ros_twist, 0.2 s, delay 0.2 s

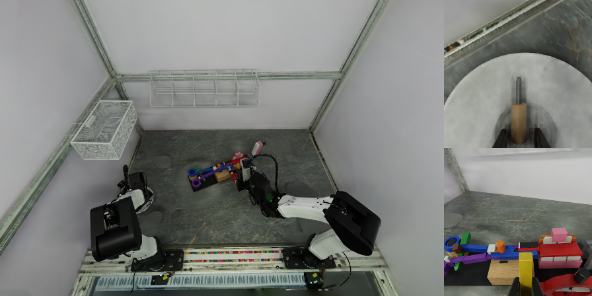R 334 -36 162, 87 39 -29, 39 -92 -6, 9. L 254 453 23, 27 45 -85, 86 -52 0, 25. Camera -114 58 871, 64 -2 -77, -2 -100 1

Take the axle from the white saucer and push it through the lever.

right_twist: {linear: {x: 0.000, y: 0.000, z: 0.000}, angular: {x: 0.00, y: 0.00, z: 0.00}}
right_gripper: {position: 0.000}
left_twist: {linear: {x: 0.000, y: 0.000, z: 0.000}, angular: {x: 0.00, y: 0.00, z: 0.00}}
left_gripper: {position: 0.026}
